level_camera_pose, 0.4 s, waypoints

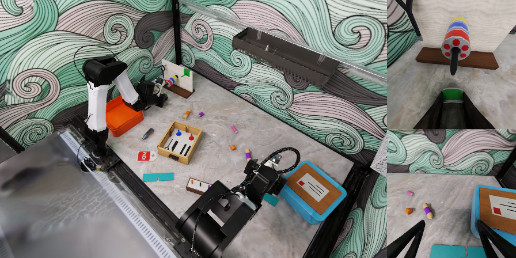R 277 707 395, 53 39 75, 81 4 -59, 95. L -169 802 899, 42 50 76, 88 0 -48, 34. Camera 821, 0 77 64, 100 0 0
R569677349553539575581504441095 L458700475542550576588500452034

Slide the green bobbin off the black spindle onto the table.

L457700475542549576588500452050
